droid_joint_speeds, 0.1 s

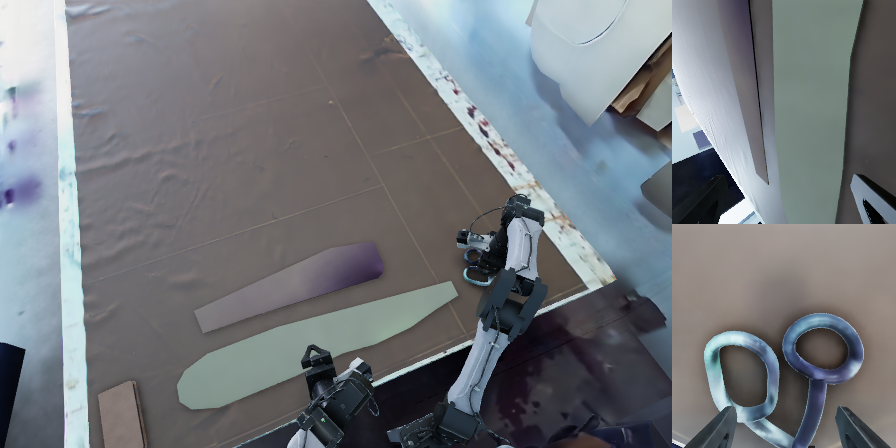R joints -45 142 129 -80 1 -89, 333 -561 45, -3 4 -100, 69 -73 -5, 72. L joints -64 81 43 -22 -41 40, 238 7 103, 76 -3 -65, -65 5 -76, 91. Camera 68 22 1063, 47 -18 -86, -36 -93 0

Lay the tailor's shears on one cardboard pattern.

[0.01, 0.05, -0.11, 0.10, 0.03, 0.00, 0.24, 0.00, 0.00, 0.00, 0.00, 0.00, 0.00, 0.00]
